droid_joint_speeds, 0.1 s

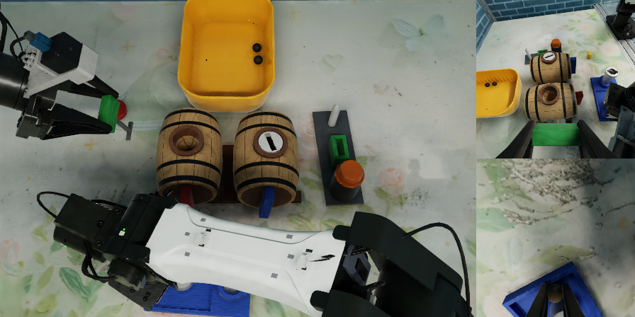R joints 68 130 102 -52 7 8, 199 126 25, 16 10 -98, 85 -52 8, 15. L joints 1 107 94 -81 58 99, 343 169 221, -1 -85 -53, -99 7 -8, 44. Camera 11 4 730, 46 0 -89, 0 -100 0

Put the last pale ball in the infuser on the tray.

[0.02, -0.08, 0.21, -0.24, 0.00, 0.02, 0.90, 0.00, 0.00, 0.00, 0.00, 0.00, 0.00, 1.00]
